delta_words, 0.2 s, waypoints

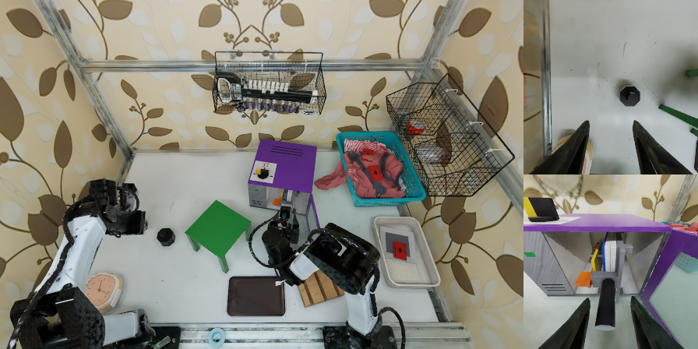R 75 827 488, 20 19 96, 98 -1 -20, 50. L -401 760 416, 0 92 38, 100 -1 2, 55. Camera 907, -1 78 63, 100 1 0

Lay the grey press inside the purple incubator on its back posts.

R right 2 down 2 near 2 tipaway 0 close 1 L right 0 open 1
